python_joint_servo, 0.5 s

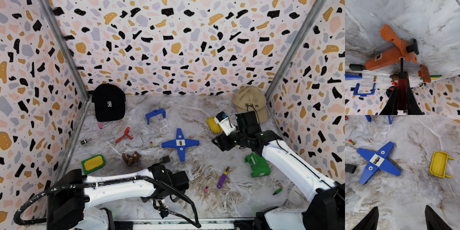R joints 18 76 58 -34 -12 -14, 328 -164 171, 53 38 -76, 59 -81 0, 63. L joints -68 83 56 -72 -29 75, 144 148 102, 40 30 -87, -55 83 3, 12. Camera -139 70 867, 65 -3 -76, -2 -100 3
right.servo_j([0.311, 1.331, 1.017, -0.589, -0.215, -0.246])
right.gripper.move(0.063)
left.servo_j([-1.194, 1.446, 0.975, -1.264, -0.498, 1.317])
left.gripper.move(0.012)

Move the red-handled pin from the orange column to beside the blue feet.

left.servo_j([-1.195, 1.442, 1.040, -1.335, -0.498, 1.315])
left.gripper.move(0.000)
